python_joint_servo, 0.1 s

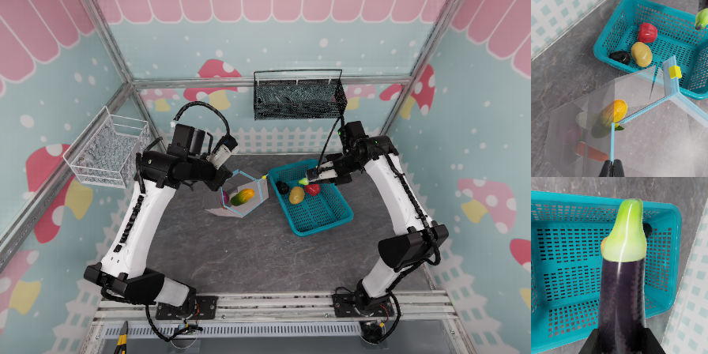R joints 13 98 113 -81 -15 -93, 353 -176 279, 32 34 -88, 87 26 42, 29. L joints -20 84 110 -75 17 23, 303 143 359, 48 -49 -73, -74 -67 -4, 1. Camera -132 34 876, 63 -1 -77, -1 -100 0
right.servo_j([0.236, 1.705, 1.980, -1.416, -0.261, -1.619])
right.gripper.move(0.029)
left.servo_j([-0.350, 1.465, 1.925, -1.317, 0.298, 0.403])
left.gripper.move(0.001)

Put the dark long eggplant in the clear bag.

right.servo_j([0.277, 1.566, 1.986, -1.482, -0.447, -1.594])
right.gripper.move(0.019)
left.gripper.move(0.000)
